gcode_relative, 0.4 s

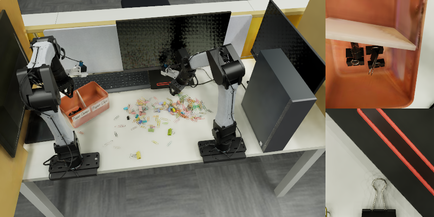R 349 -160 37, 28 28 -92, 74 -67 2, 57. L 250 321 166, -8 -11 -99, -81 -57 13, 26. Camera -559 16 977, 64 -8 -76, -12 -99 0

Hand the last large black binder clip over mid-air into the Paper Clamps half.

T1 G91 G1 X1.8 Y2.5 Z-12.5 A0.1 B0.5 C0.2 S56.8
T2 G91 G1 X0.0 Y0.0 Z0.0 A0.0 B0.0 C0.0 S26.0
